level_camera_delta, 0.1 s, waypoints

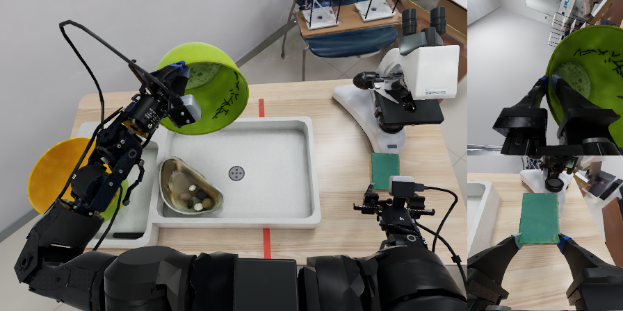R 308 750 257, 15 52 84, 99 -8 -13, 55. L -137 441 405, 50 1 87, 23 96 -15, 4. Camera 864, -8 90 43, 100 9 0

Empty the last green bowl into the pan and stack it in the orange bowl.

R521516492499502501458 L485490499499492491496
